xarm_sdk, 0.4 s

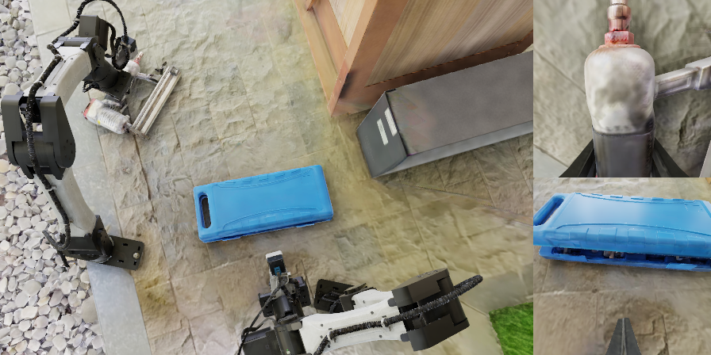R 31 -110 100, 67 32 -67, 45 -89 1, 0. L 401 372 27, 9 -3 -100, -25 -97 1, 45. Camera 13 -91 1136, 21 4 -98, 20 -98 0
right.set_servo_cartesian([30.5, -110.4, 100.3, 179.0, -47.7, 27.3])
right.set_gripper_position(0)
left.set_servo_cartesian([401.2, 372.4, 27.0, 179.7, -5.6, -14.4])
left.set_gripper_position(403)

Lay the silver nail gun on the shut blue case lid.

left.set_servo_cartesian([403.7, 372.9, 92.1, 181.0, -8.6, -14.5])
left.set_gripper_position(0)
